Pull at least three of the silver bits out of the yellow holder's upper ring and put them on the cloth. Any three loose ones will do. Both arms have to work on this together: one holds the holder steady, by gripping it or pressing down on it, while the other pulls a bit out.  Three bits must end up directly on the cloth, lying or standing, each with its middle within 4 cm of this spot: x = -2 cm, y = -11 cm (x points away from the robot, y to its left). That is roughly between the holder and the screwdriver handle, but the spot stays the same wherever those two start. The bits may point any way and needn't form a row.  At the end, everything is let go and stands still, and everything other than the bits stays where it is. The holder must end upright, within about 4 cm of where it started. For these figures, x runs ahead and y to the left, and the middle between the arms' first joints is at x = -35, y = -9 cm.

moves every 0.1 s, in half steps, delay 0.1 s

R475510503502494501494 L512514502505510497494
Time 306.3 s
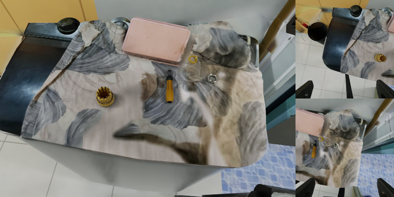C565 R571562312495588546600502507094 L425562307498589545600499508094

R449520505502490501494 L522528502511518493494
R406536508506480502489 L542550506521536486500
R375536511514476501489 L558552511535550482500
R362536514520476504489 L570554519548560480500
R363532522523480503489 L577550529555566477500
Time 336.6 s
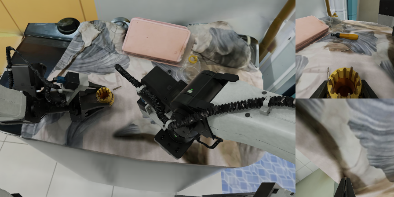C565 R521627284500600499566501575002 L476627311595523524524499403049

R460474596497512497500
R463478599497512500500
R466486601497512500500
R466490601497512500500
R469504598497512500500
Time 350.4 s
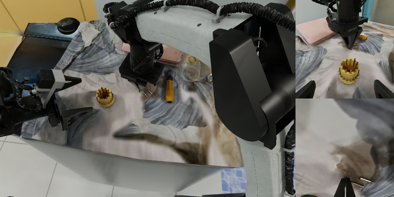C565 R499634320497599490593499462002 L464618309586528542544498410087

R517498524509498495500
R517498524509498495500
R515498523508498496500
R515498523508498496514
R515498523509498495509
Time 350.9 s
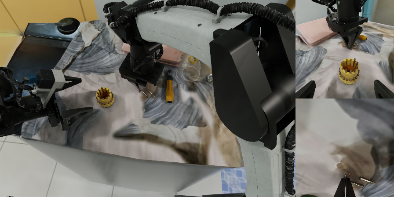C565 R499634321496599491593500463004 L464618309586528542544498410087

R515500523509498495505
R519500518508500494500
R518500520507500495500
R518500520507500495500
R519500518507498495500
R515478513507498495500
R511456506507500495500
R513434503507500495500
R516412503507500495500
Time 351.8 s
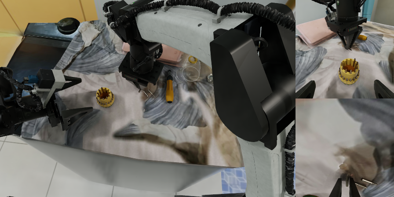C565 R499634321496600492593501463012 L464618309586528542544498410088

R526398487505500497500
R534394474505500497500
R549410452
R561432439
R563462435498500493500
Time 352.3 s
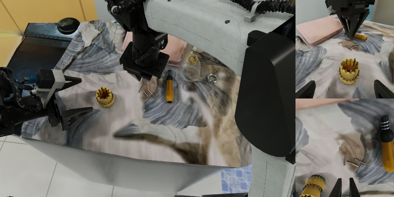C565 R501622319495600496593503463012 L464618309586528542544498410088

R554474446498500493500
R535478469
R520478488
R511478499
R511478499
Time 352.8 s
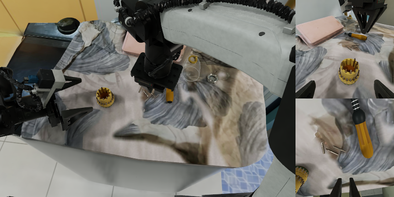C565 R508620311497600493593500463012 L464618309586528542544498410088

R512476502
R512476502
R510476500
R510476500
R510476500
R512476502
R512476502
R510478500
R508482499
R510482498
R508484496
R508486496
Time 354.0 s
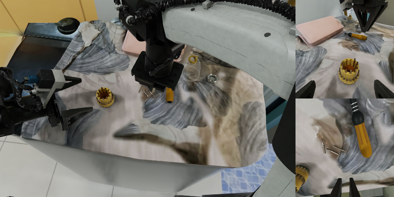C565 R508619311497600495593501463012 L464618309586528542544498410088

R508490496
R508490496
R507490495
R507490495
R508490496
R508490496
R508490496
R508490496
R508490496
R507490495
R505492497
R503494497
R503498497
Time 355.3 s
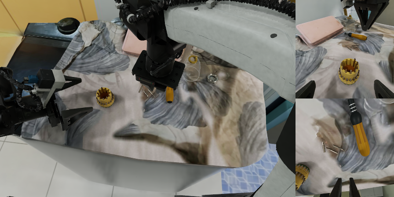C565 R509618311498600495593500463012 L464618309586528542544498410088

R501498498
hold
hold
hold
hold
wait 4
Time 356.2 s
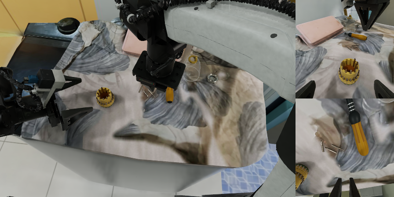C565 R509618310498600495593500463012 L464618309586528542544498410088

hold
hold
hold
hold
hold
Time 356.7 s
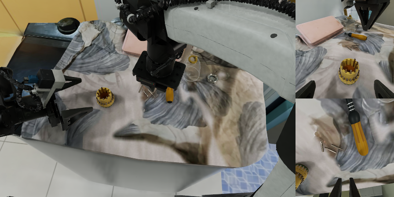C565 R509618310498600494593499463012 L464618309586528542544498410088

hold
hold
hold
hold
hold
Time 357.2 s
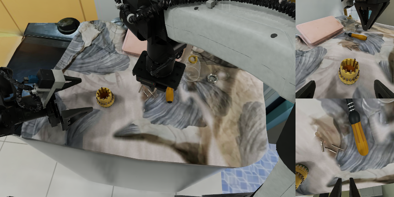C565 R509618310498600495593500463012 L464618309586528542544498410088

done
